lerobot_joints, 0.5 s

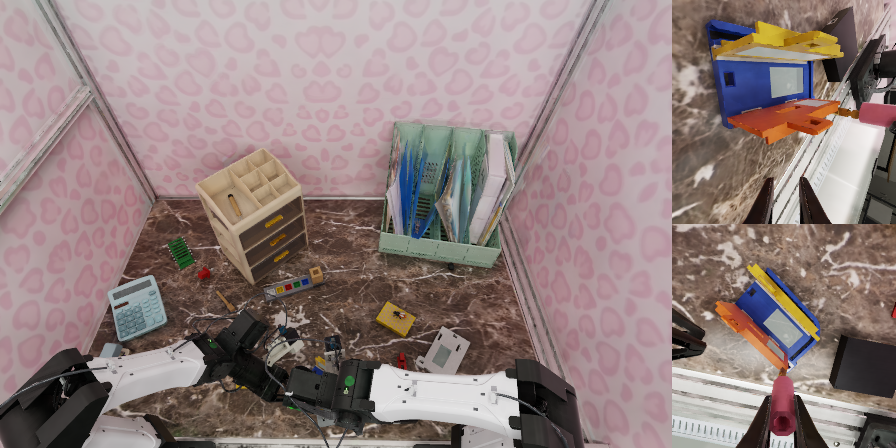R joints 79 82 58 -59 14 65, 94 -55 114, 26 7 -96, 21 -98 -1, 19. L joints -41 80 30 -16 43 -19, 117 49 64, -23 -71 -67, -42 -54 73, 20. Camera -103 -57 912, 63 2 -77, 1 -100 -1
{"right_j1.pos": 78.8, "right_j2.pos": 82.5, "right_j3.pos": 58.3, "right_j4.pos": -58.9, "right_j5.pos": 14.2, "right_j6.pos": 65.4, "right_grip.pos": 19, "left_j1.pos": -40.6, "left_j2.pos": 80.0, "left_j3.pos": 29.7, "left_j4.pos": -15.8, "left_j5.pos": 43.4, "left_j6.pos": -19.3, "left_grip.pos": 21}

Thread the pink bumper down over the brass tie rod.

{"right_j1.pos": 79.4, "right_j2.pos": 83.2, "right_j3.pos": 55.2, "right_j4.pos": -56.0, "right_j5.pos": 13.7, "right_j6.pos": 66.0, "right_grip.pos": 5, "left_j1.pos": -40.6, "left_j2.pos": 80.0, "left_j3.pos": 29.7, "left_j4.pos": -15.8, "left_j5.pos": 43.4, "left_j6.pos": -19.3, "left_grip.pos": 22}
